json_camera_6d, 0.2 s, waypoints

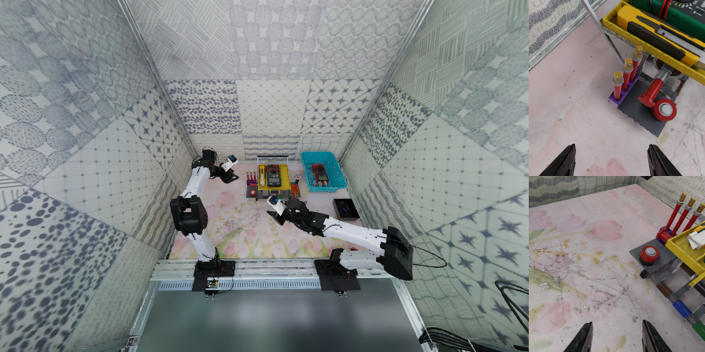R 35 171 759, -70 -8 71, 54 -70 46, 40. L -182 -9 888, 58 12 80, 59 62 -52, 60. Camera 887, 0 -63 -77
{"right": {"position": [0.035, 0.171, 0.759], "rotation": [-0.462, -0.709, -0.533, 0.545, -0.701, 0.460], "gripper": 0.040}, "left": {"position": [-0.182, -0.009, 0.888], "rotation": [0.559, -0.776, -0.292, 0.589, 0.620, -0.518], "gripper": 0.060}}

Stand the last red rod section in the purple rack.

{"right": {"position": [0.035, 0.171, 0.760], "rotation": [-0.462, -0.709, -0.532, 0.545, -0.701, 0.461], "gripper": 0.040}, "left": {"position": [-0.179, -0.013, 0.881], "rotation": [0.551, -0.772, -0.317, 0.586, 0.628, -0.512], "gripper": 0.060}}
